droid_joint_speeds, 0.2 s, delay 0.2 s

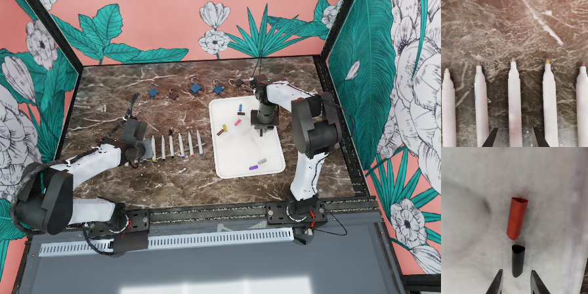R joints 15 108 73 -56 0 21, 322 -225 32, -1 0 -100, -12 -99 0, 25. L joints -26 73 30 -20 -14 -25, 267 241 33, 49 7 -87, 12 -99 -1, 29. Camera -193 -45 888, 47 -1 -88, -6 -100 -2

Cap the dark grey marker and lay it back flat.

[-0.01, 0.05, -0.03, 0.04, -0.02, 0.00, 0.71, 0.01, 0.10, -0.04, 0.13, 0.00, 0.01, 0.67]
